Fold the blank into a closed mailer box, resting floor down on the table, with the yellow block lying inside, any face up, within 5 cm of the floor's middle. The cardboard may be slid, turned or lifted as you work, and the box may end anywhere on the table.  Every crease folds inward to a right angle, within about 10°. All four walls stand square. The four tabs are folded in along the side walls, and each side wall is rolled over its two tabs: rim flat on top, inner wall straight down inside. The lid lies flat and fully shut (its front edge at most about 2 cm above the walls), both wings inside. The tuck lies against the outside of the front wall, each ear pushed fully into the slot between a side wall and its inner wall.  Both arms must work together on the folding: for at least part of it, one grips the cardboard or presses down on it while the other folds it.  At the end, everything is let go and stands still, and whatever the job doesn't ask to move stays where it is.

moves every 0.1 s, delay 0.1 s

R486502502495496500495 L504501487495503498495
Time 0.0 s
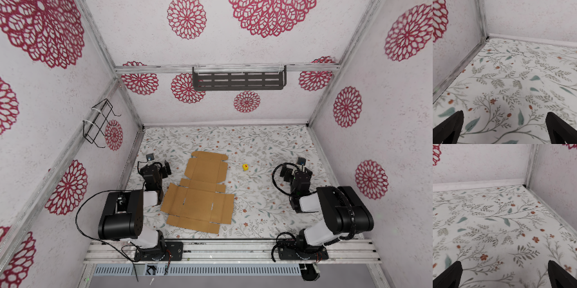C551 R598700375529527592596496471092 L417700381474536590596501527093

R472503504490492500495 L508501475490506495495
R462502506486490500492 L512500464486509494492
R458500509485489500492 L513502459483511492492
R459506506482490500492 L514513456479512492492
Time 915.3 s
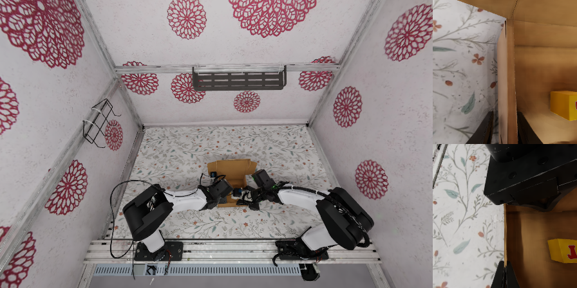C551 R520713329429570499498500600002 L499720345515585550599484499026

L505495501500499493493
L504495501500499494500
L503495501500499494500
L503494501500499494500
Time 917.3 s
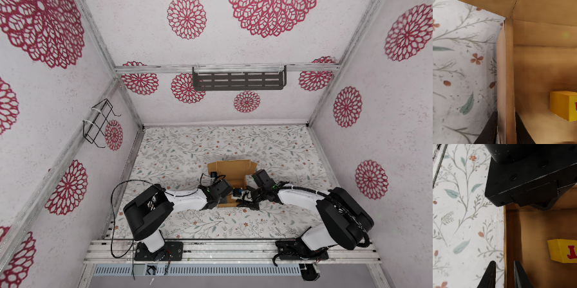C551 R521713329429570499498499600021 L499721345515585550599484499018

R510485500 L501497502
R514481500 L501497502
R517479498 L501497502
R520478496 L501497502
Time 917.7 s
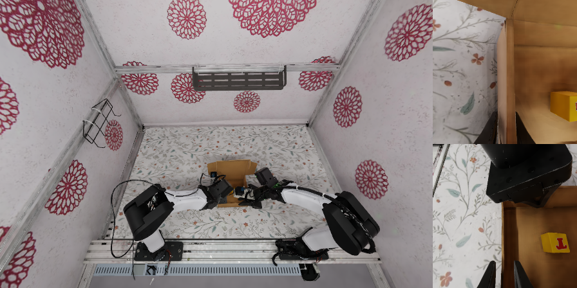C551 R524709330429570501499498600021 L499721345514586550599484499018

R520478494 L502497502
R526476495497498501500 L502498502
R532475497496498502500 L502498502
R536472498496498504500 L502499501
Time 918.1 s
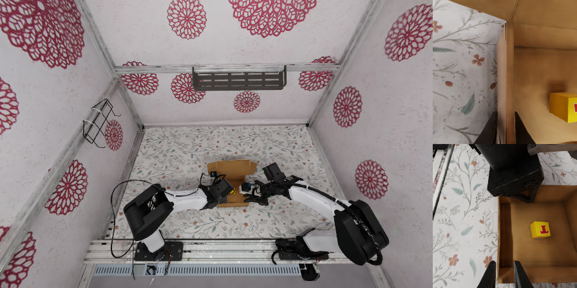C551 R530701332428570503500496600021 L499720345514585550599484500018

R525480493496497503500 L502499501
R524485487496496502518 L502499501
R525489485495496502518 L502499501
R527489488496497502510 L502499501
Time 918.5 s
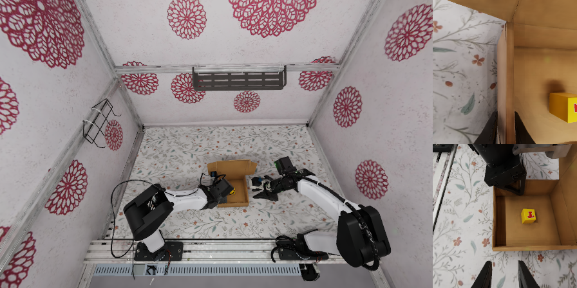C551 R539696333427568503501497600034 L499720345514585550599484500018

R519490490497497502500 L502499501
R514492487496496501500
R512493488495497501500 L502499501
R513494490495498501500
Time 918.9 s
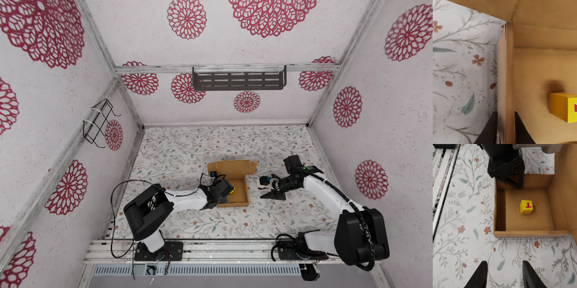C551 R546693334427568503500495600039 L499720345514585550599484500018

R512495491495498502500
R510496490495498502500
R509495490495499502500
R508494491495499502500
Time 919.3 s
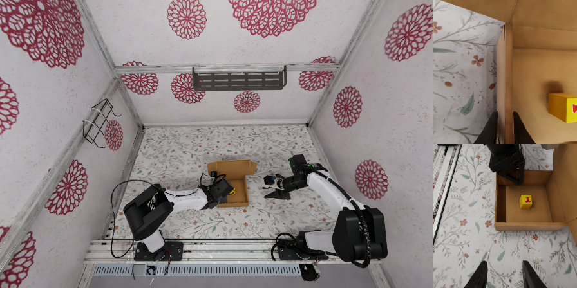C551 R550692333427568503499495600039 L499720345514585550599484500018

R507494492495499502500
R505495492495499502500
R502496491495499502500
R500497491494500502500
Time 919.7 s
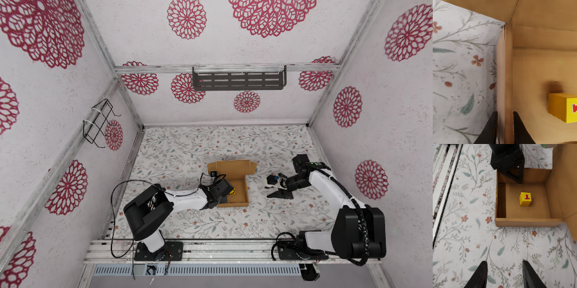C551 R553692333427568502498494600039 L499720345514585550599484500018

R500497492494500502500
R500497493495501502500
R500497493495501502500
R500497493495501502500
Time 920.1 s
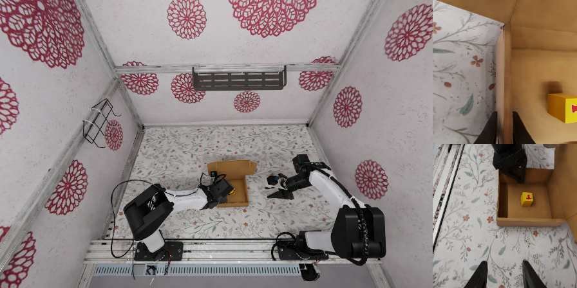C551 R553692333427568502497495600039 L499720346514585551599483500018

R500497493495501502500
R500497493495501502500
R499497493495501502500
R499497493495501502500
R499497494495501502500
R499498494496501502500
R500498495496501502500
